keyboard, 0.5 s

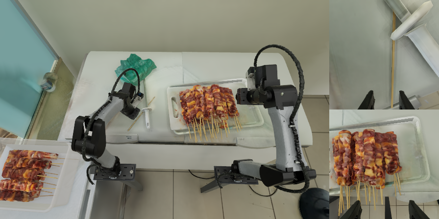R 334 664 416, 2 86 52, 100 0 -2, 59. L -191 909 458, 7 98 17, 84 3 -54, 32. Camera 973, -1 88 47, 100 2 0

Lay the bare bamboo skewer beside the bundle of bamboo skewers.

L> f1 x1
